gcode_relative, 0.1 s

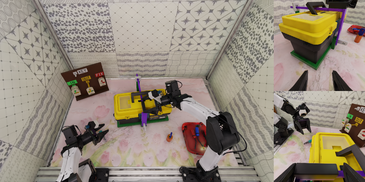R 322 -3 224, -11 97 -22, 99 13 7, 83. L 220 236 133, 61 -76 -23, -78 -63 1, 44. Camera -107 29 895, 62 2 -78, 0 -100 -2

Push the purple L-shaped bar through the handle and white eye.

T1 G91 G1 X-1.1 Y-10.6 Z2.9 A-1.5 B-0.1 C-0.2 S81.7
T2 G91 G1 X0.6 Y1.5 Z-2.7 A0.5 B3.0 C2.7 S43.5
